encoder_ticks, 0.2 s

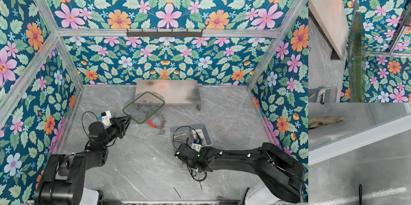R joints 54 93 42 -30 19 65, 203 -115 14, 35 -6 -94, -20 -98 -1, 1. L joints -3 82 21 56 36 -88, 358 186 183, 77 -63 -10, 9 -6 99, 11. Camera -117 69 886, 63 0 -78, 0 -100 0
2658,3104,2530,1706,2265,2791,1,2016,2981,2286,2682,2459,1051,11

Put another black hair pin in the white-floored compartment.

2663,3092,2540,1670,2256,2797,0,2016,2981,2286,2682,2459,1051,0
